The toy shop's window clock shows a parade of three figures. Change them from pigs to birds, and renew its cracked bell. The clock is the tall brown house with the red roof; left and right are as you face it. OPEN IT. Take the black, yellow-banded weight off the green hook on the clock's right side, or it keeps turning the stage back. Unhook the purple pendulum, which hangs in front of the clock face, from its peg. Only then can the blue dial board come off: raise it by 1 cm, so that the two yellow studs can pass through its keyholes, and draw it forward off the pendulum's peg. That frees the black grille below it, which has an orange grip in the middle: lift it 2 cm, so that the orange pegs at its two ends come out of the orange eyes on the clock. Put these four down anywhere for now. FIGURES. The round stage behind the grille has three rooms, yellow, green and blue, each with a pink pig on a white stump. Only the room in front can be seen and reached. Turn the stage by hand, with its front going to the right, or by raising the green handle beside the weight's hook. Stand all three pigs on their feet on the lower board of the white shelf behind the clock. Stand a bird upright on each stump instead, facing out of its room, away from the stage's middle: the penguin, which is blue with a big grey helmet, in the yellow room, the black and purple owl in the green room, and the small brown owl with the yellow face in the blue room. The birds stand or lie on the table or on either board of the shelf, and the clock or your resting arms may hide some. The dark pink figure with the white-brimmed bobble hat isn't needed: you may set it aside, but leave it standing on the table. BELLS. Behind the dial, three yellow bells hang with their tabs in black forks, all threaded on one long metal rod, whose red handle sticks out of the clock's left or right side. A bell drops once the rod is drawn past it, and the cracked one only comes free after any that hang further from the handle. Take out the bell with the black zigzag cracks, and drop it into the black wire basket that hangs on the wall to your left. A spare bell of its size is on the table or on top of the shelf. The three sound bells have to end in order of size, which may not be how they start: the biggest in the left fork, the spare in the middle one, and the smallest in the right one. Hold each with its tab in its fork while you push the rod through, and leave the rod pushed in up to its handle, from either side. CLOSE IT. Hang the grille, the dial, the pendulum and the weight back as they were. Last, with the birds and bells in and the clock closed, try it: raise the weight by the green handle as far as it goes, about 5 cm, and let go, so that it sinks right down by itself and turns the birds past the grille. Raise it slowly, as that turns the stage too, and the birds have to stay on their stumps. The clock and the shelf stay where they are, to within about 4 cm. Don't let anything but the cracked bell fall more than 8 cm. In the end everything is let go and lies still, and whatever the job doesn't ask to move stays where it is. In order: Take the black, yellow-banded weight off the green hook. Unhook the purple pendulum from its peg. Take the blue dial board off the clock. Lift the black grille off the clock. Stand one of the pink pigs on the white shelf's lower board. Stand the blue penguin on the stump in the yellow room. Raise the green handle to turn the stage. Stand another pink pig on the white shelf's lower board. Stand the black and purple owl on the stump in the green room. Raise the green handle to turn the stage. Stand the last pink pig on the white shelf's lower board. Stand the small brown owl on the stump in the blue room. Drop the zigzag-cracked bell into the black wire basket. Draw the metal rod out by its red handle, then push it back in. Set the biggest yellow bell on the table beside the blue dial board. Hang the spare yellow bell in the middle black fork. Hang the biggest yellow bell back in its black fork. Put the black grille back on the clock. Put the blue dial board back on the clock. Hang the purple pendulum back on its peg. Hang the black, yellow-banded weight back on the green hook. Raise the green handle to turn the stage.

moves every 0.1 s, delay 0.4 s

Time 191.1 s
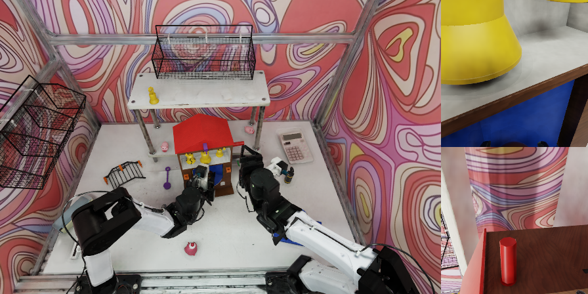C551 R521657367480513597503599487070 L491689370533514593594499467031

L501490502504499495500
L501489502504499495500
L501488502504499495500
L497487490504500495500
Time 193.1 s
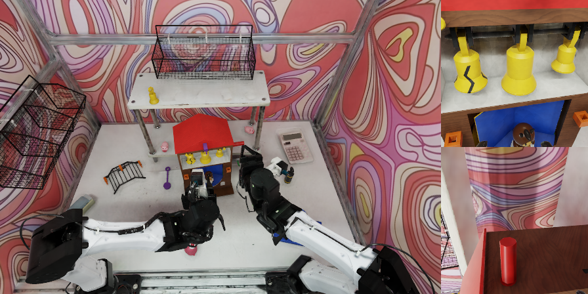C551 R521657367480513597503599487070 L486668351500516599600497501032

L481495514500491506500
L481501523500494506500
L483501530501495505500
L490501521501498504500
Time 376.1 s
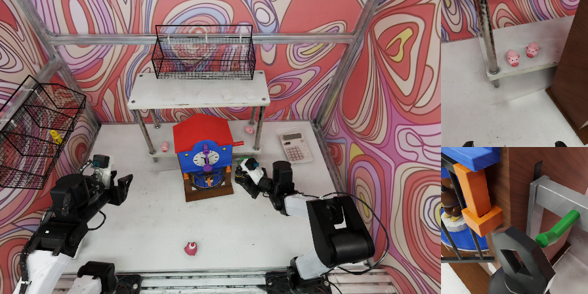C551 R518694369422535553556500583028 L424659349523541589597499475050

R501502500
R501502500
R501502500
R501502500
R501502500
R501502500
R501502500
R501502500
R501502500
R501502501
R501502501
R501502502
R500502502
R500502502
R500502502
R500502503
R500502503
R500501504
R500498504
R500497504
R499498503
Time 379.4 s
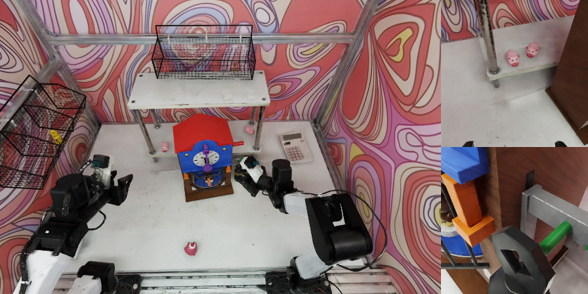C551 R517693371422534553556499583028 L424659349523541589597499475050

R499503508
R499503506
R499501506
R499499507500500500490
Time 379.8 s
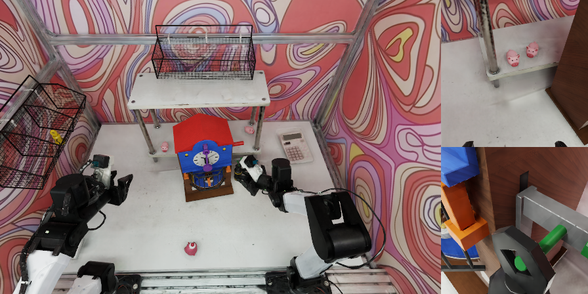C551 R517694372423535553556500583028 L424659349523541589597499475050

R499499507
R499501505
R500504501
R500505499
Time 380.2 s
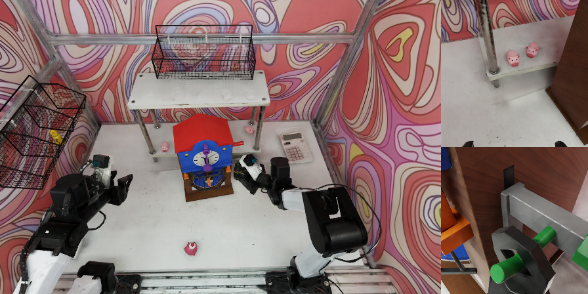C551 R517695374423535553556500583028 L424659349523541589597499475050

R500503499
R500501499
hold
hold
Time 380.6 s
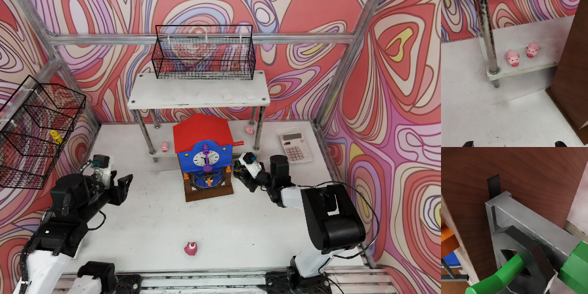C551 R517695376423535553556500583028 L424659349523541589597499475050

R500502499
R500502499
hold
R500501498
R500501498
R500501498
hold
R500501498
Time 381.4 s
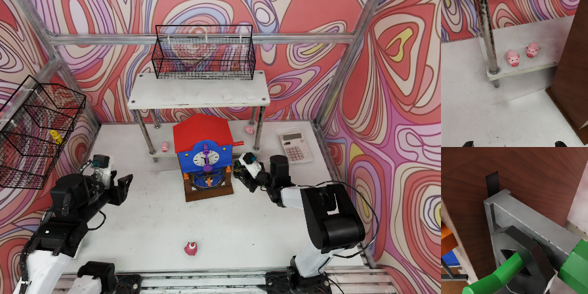C551 R517695376423535553556500583028 L424659349523541589597499475050

R500501498
R500501499
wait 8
R500501499499500500523
R500501499499500500523
R500501499499500500521
hold
hold
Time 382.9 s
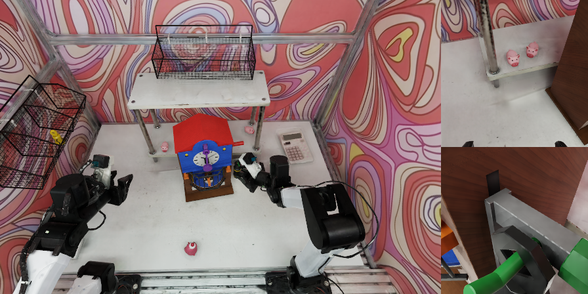C551 R517695376423535553557500582029 L424659349523541589597499475050

hold
hold
hold
hold
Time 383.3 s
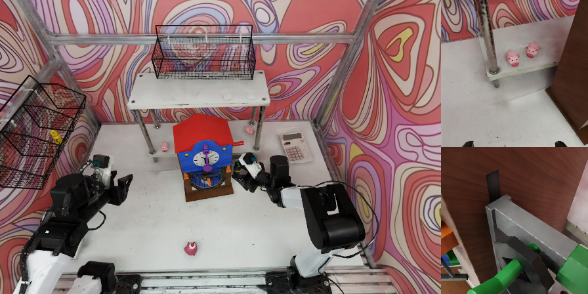C551 R517695376423535553557500582050 L424659349523541589597499475050

R511500492
R521499485
R530496477500499499500
R534493475502498498500
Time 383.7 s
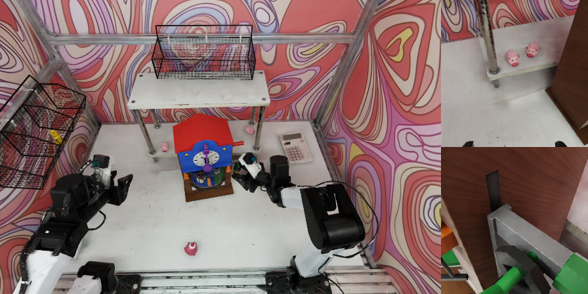C551 R517695376423535553557500582050 L424659349523541589597499475050

R528488475508495493500
R523486474513493489500
R517482482518489483500
R516481490521487479500
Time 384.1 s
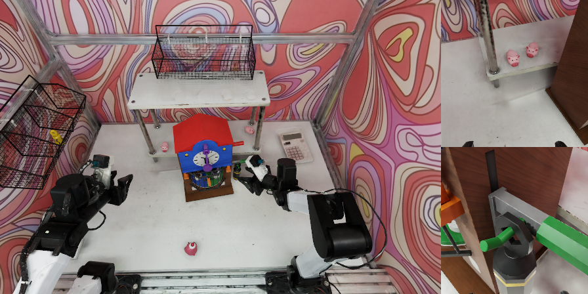C551 R524694372424535555559501581050 L424660349523541589597499475050

R512483502521485477520
R508483509521484477520
R504489512521482476511
R502498512520480475500
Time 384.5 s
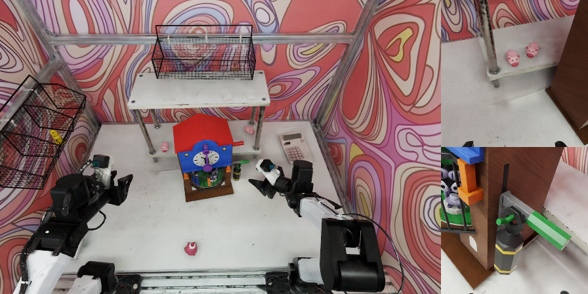C551 R532687366426535557555483582050 L424660349523541589597499475050

R500510511519479473500
R499516510518477471500
R498521507517478471500
R497525506516478472500
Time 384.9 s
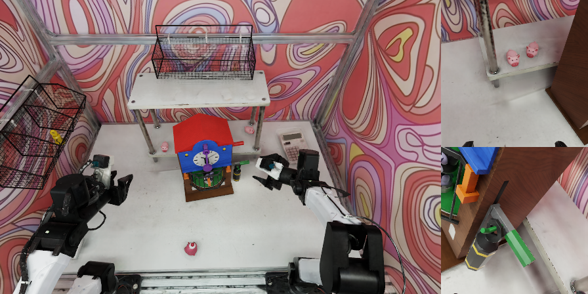C551 R535679370426539555536453581070 L424660349523541589597499475050

R498522502510484480500
R500516500506490487500
R501509500503495493500
R501505501501498495500
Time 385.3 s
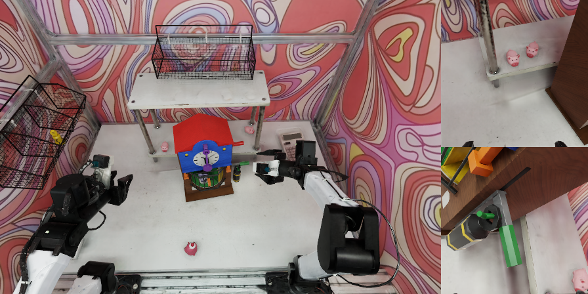C551 R535681375427548548505433574070 L424660349523541589597499475050

R501504501500499497500
R500503501
R500502502
R500502502
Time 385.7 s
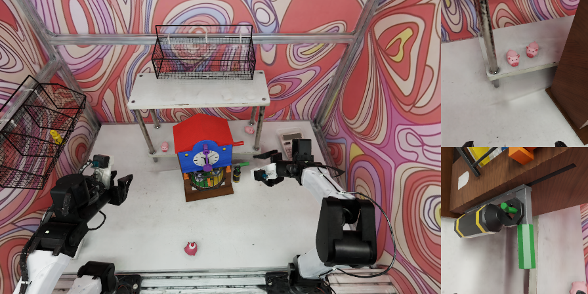C551 R534685374428554545489428569070 L424660349523541589597499475050

R500502501
hold
hold
hold
